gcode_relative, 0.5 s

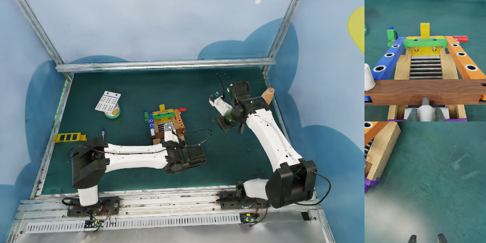R 271 -223 189, 35 24 -91, 57 -82 0, 18. L 226 -9 154, 85 14 -51, 16 -99 0, 16. Camera -196 -40 946, 54 -3 -84, -5 -100 0

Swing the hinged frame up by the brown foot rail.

T1 G91 G1 X0.0 Y0.0 Z0.0 A0.0 B0.0 C0.0 S17.6
T2 G91 G1 X56.7 Y9.5 Z57.5 A0.0 B0.0 C0.0 S12.6
